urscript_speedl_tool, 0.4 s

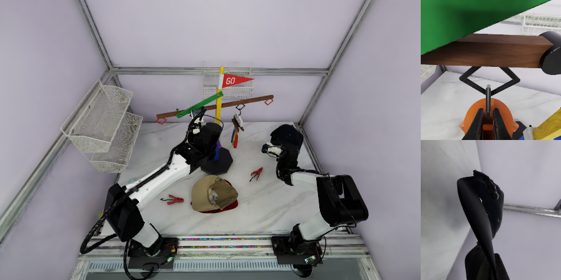R 407 738 569, 37 30 88, 9 -95 28, 4. L -55 548 529, -26 24 93, 96 -2 28, 12. Camera 885, 1 77 64, 100 -1 0

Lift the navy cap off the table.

speedl(in_tool([0.000, 0.000, 0.000, 0.00, 0.00, 0.00]), a=5) # right
rq_move(255) # right
speedl(in_tool([0.000, -0.001, 0.000, 0.00, 0.00, 0.00]), a=5) # left
rq_move(255) # left
